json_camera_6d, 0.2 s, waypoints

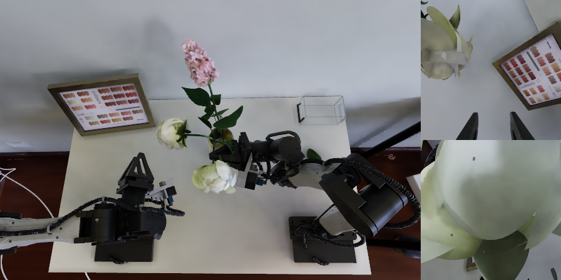R 9 43 704, -99 9 -14, 3 -75 -66, 2. L -192 52 714, 1 -91 42, -56 34 75, 35. Camera 910, -4 -32 -95
{"right": {"position": [0.009, 0.043, 0.704], "rotation": [0.160, 0.654, -0.739, 0.027, -0.752, -0.659], "gripper": 0.002}, "left": {"position": [-0.192, 0.052, 0.714], "rotation": [0.828, 0.246, 0.504, -0.561, 0.341, 0.754], "gripper": 0.035}}

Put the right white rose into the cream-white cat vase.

{"right": {"position": [0.008, 0.043, 0.706], "rotation": [0.150, 0.645, -0.750, 0.023, -0.760, -0.649], "gripper": 0.000}, "left": {"position": [-0.192, 0.052, 0.714], "rotation": [0.828, 0.245, 0.505, -0.561, 0.341, 0.754], "gripper": 0.036}}
